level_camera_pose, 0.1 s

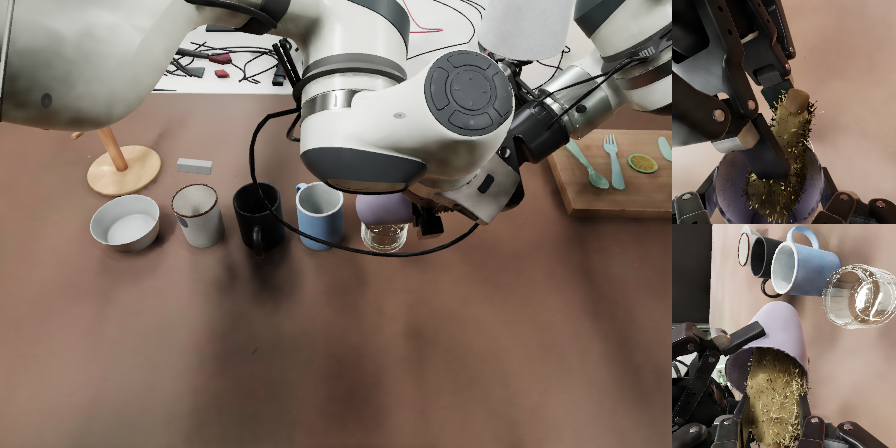R 155 488 474, -79 52 -32, 48 85 21, 41. L 111 507 487, 5 85 52, 14 51 -85, 77. Camera 676, -1 76 65, 100 1 0
R539622368421552468548585521041 L528627372505585552514551415077

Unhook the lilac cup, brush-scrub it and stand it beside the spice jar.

R544618367421553468548585521001 L523630373506585552514551415038
